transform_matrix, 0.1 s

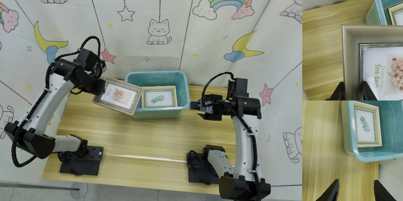R 184 -233 243, 34 50 -79, 92 0 40, 52. L 240 213 242, 25 -16 -96, -26 -96 9, 27. Camera -162 -40 955, 46 3 -89, 7 -100 1
right matrix: -0.201 0.918 0.343 0.184 0.866 0.002 0.501 -0.233 0.459 0.398 -0.795 0.243; gripper: 0.052
left matrix: 0.932 -0.262 0.250 0.240 -0.228 -0.961 -0.159 0.213 0.281 0.092 -0.955 0.242; gripper: 0.027

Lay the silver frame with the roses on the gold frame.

right matrix: -0.200 0.918 0.342 0.184 0.866 0.002 0.500 -0.233 0.459 0.397 -0.795 0.243
left matrix: 0.934 -0.120 0.335 0.262 -0.079 -0.988 -0.135 0.180 0.347 0.100 -0.932 0.260; gripper: 0.000
